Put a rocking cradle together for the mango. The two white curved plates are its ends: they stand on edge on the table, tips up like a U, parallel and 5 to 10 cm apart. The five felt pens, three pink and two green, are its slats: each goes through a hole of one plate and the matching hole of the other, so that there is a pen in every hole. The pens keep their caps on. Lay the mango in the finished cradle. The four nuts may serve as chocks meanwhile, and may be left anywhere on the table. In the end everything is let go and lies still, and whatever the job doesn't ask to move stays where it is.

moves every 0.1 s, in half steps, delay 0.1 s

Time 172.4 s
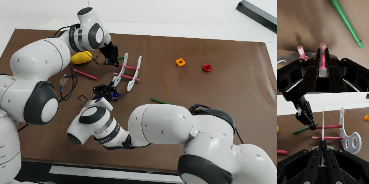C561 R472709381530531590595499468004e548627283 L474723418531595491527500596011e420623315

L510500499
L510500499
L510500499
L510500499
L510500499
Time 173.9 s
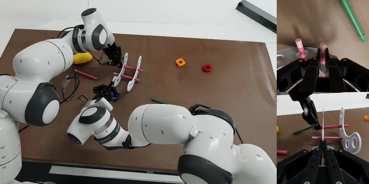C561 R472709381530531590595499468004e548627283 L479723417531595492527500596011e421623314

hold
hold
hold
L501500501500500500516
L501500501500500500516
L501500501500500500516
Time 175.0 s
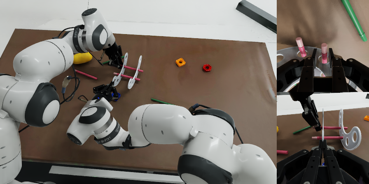C561 R472709381530531590595499468004e548627283 L479722417531595492527500596027e421623314

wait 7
L484484507
L470470512
L453458511501508501500
L442454505503516503500
L446464498508532503500
L455476493513544505500
L464490488514550506500
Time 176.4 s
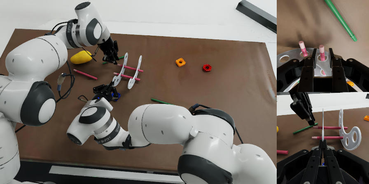C561 R472709381530531590595499468004e548627283 L473716420531595493533496594027e419621313

L469498482515554508500
L471500478514556509507
L471500475514556509507
L468498475514556509506
L467498473514556509500
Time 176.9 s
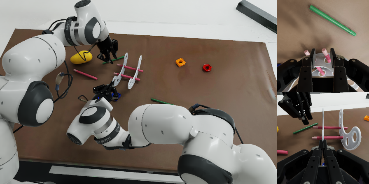C561 R472709381530531590595499468004e548627283 L470715420526596494558489581033e418620313

L467500473514556509500
L467500473514556509500
L468500475512556507500
L467502476512556507500
L467502476514556509500
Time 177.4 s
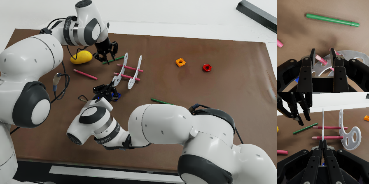C561 R472709381530531590595499468004e548627283 L466714418519598495583486553034e417618311

L467504476514556509500
L468502475514558509500
L468502475511558509500
L468502475511558509500
L468502478510556510500
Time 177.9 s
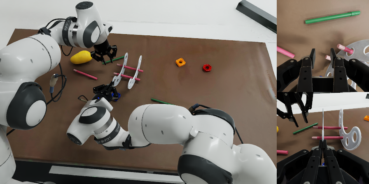C561 R472709381530531590595499468004e548627283 L463714416514599497597487521034e416615309

L468502478511556512500
L468502478511558512500
L470502476510558510500
L468502475508558512500
L467502476508558512500
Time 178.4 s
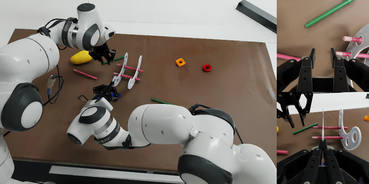C561 R472709381530531590595499468004e548627283 L460715415509600499599491491034e415614307

L468502478508558512500
L468504478505558511500
L468504478505556511500
L468502478505558511500
L467502479505558511500
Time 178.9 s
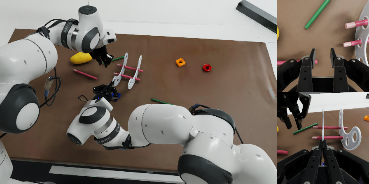C561 R472709381530531590595499468004e548627283 L456715413502600501589499455034e414612305

L468502478504558513500
L468502478504558513500e498480474
L468502478504558513500e498482474
L468502478502558514500
L467502479504558516500
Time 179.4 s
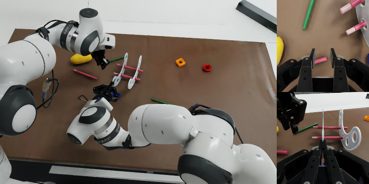C561 R472709381530531590595499468004e548627283 L453716411497600502569504428034e413610304

L468500481501558516500
L470500479501558516500
L470500479501556516500
L472502479500558514500
L474502478500558514500
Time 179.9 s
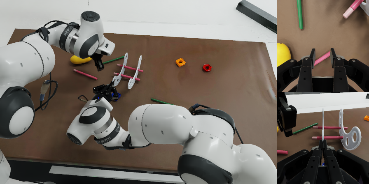C561 R472709381530531590595499468004e548627283 L449716409491599504541508409034e413609302

L472502479498558516500
L471502478498558516500
L470502479498558516500
L470500479497558514500
L470502479495556515500
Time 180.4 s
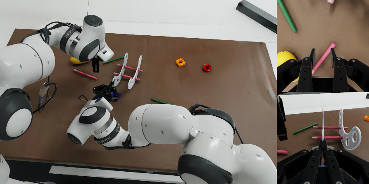C561 R472709381530531590595499468004e548627283 L447717407484599507507508401034e413608300

L468502481495556515500
L469502482494556514500
L471504481492558515500
L474508484495546513500
L478512485497532508500
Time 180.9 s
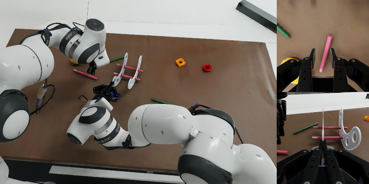C561 R472709381530531590595499468004e548627283 L443718405479597508475503403034e412607299

L479514487498522507500
L481514488500518506500
L482516490500518506500
L483512491500514503500
L485508492500512503500
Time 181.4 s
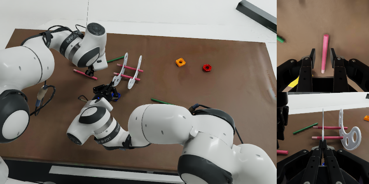C561 R472709381530531590595499468004e548627283 L442721404477597509465500406034e412607299

L485504495500510503500
L486500497500508503500
L487500495501508501500
L487500495501508501500
L490500495501506501500
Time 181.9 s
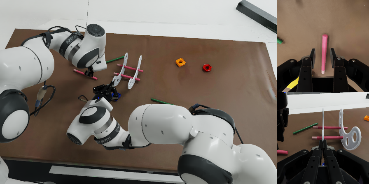C561 R472709381530531590595499468004e548627283 L441722404477597509463500407034e412607299

L492498494
L496496496
L499496496
hold
hold
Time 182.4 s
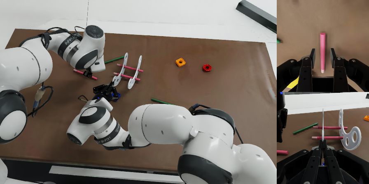C561 R472709381530531590595499468004e548627283 L440722403476597510461500408034e411606298

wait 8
L500512503
L500524503
L500534503
L501538504
L501538507
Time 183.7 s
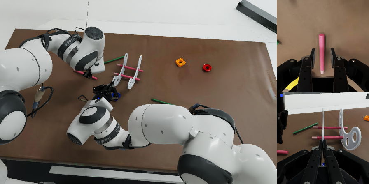C561 R472709381530531590595499468004e548627283 L440723402476597511460500408033e411606298

L500530508
L500528508
L500526508
L500526508
L501524507
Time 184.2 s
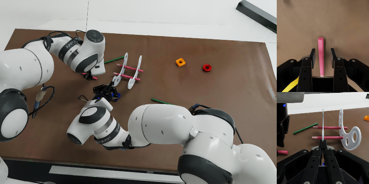C561 R472709381530531590595499468004e548627283 L440727402477597510459500409033e411607299

L503522509
L503520509
L501518510
L500518508
L500516508
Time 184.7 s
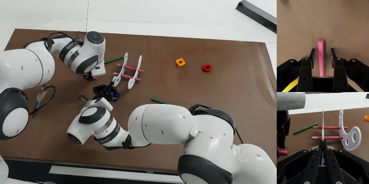C561 R472709381530531590595499468004e548627283 L440729402477597510459500409033e411608300

L500514508
L501514507
L501512507
L503512509
L503508509
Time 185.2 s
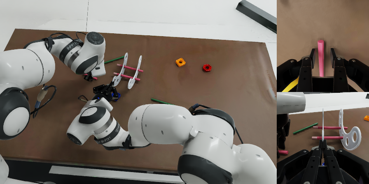C561 R472709381530531590595499468004e548627283 L440730402477597510460500408033e411608301

L504504507
L504498507
L504496507
L504496504
hold
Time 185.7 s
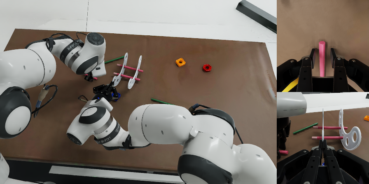C561 R472709381530531590595499468004e548627283 L440731403477597510461501408034e411609302

hold
hold
hold
hold
hold
hold
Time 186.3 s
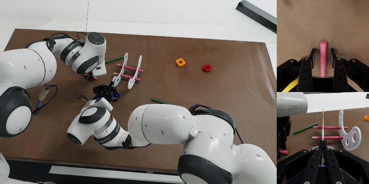C561 R472709381530531590595499468004e548627283 L440731403476597510461500408034e412609302

hold
hold
L500500500500500500467
L500500500500500500467
L500500500500500500469
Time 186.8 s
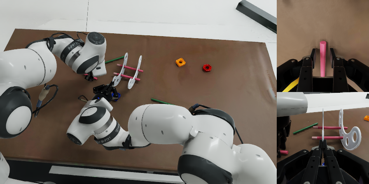C561 R472709381530531590595499468004e548627283 L440731403476597510461500408023e412609302

L500500500500500500485
L500500500500500500490
L500500500500500500490
L500500500500500500490
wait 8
L500486500501496499490
L500474500501490499490
L501472499503476494490
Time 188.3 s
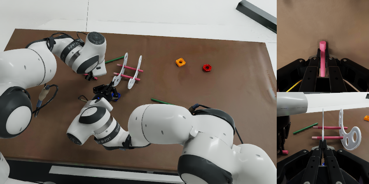C561 R472709381530531590595499468004e548627283 L440731403476597510461500408011e412609302

L502474496506464489490
L503478492508456485490
L502480487506452483490
L499478487506450483490
L499476487508448482490
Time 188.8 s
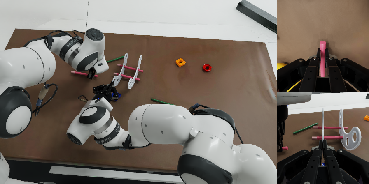C561 R472709381530531590595499468004e548627283 L440728405478597509484506401011e411609302

L499476487508448482490
L499476487508448482490
L499478487506448480490
L499480487505448482490
L496480487505448482490
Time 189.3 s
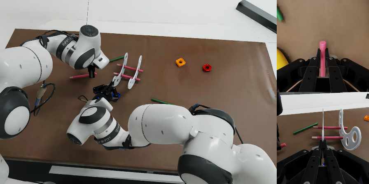C561 R472709381530531590595499468004e548627283 L439726405483598507518510402011e411608301

L496482487506446483490
L498482489506446483490
L499482487505446482490
L499482487505448482490
L496480487505448482490
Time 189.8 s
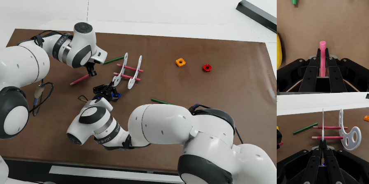C561 R472709381530531590595499468004e548627283 L438725405487599505547510413011e410607300

L496482487505448482490
L498482486503448483490
L498484486503446483490
L496486484502446482490
L496486484501446483490
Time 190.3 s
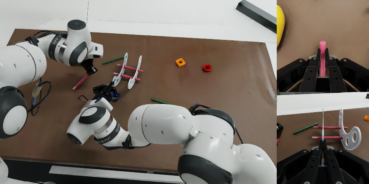C561 R472709381530531590595499468004e548627283 L437724405493600503574508433011e409607300

L495486483501446483490
L495486483501446483490
L495486483499446484490
L495486483499446484490
L495484483499446484490
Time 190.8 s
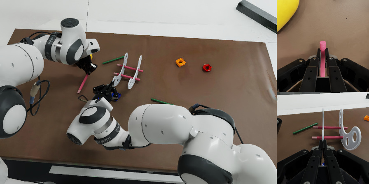C561 R472709381530531590595499468004e548627283 L435723405499600501594501465011e409607300

L495484483496446484490
L494484481496446484490
L494484481496448484490
L492482480495448486490
L492482480495446486490
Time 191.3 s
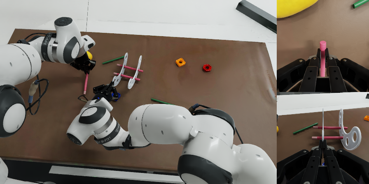C561 R472709381530531590595499468004e548627283 L434723406505600500600495498011e408607300

L494482479492446486490
L494482479492446486490
L494482479492446486490
L494482481492446486490
L494482481491446487490
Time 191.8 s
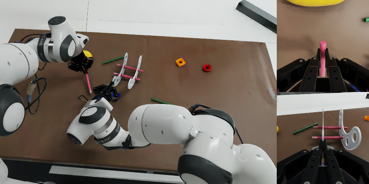C561 R472709381530531590595499468004e548627283 L432723405510599499595491529011e407606299

L494482481491446487490
L495480483489446486490
L495480483489448486490
L496480484489448486490
L496480484488448487490
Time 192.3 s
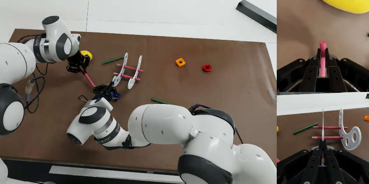C561 R472709381530531590595499468004e548627283 L430723405516599497578490562011e407606299

L498482486488446487490
L500482486488446487490
L503484486488446487490
L508486485486448488490
L510488485486448488490
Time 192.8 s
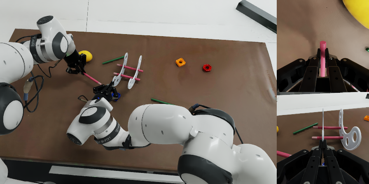C561 R472709381530531590595499468004e548627283 L429722404521598495553493585011e406606299

L513490485486448488490
L515490486485448487490
L525498485489460488490
L532504481492472491490
L530506483496484493490
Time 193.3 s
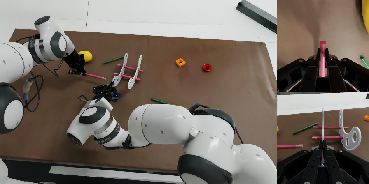C561 R472709381530531590595499468004e548627283 L431722403526596493527499596011e406606299

L530506483499490493490
L529504487499494493490
L519502491502494493490
L519502491502496493490
L520502492502496493490
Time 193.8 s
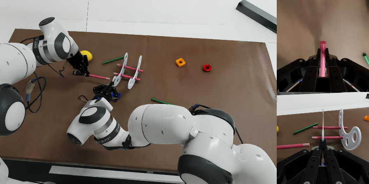C561 R472709381530531590595499468004e548627283 L436723401526596492523502597011e408606299

L519502491502496493490
L520502492502496493490
L520502492502496493490e510496490
L520502492502496493490e510496490
L519502494503496494490
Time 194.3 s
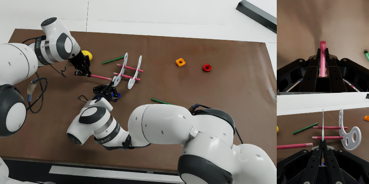C561 R472709381530531590595499468004e548627283 L438723401527596492523502597011e408606299

L513502493503496494490
L509502495502494493490
L503502497502494493490
L500502497502494493490
L502502496503494494490
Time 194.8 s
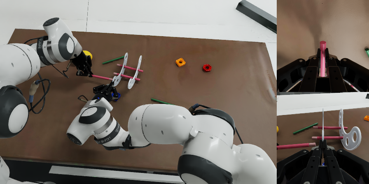C561 R472709381530531590595499468004e548627283 L440722401527596492524502597011e410606299

L502502496503496494490
L502502496502496496490
L500500494
L500498494
L500496497
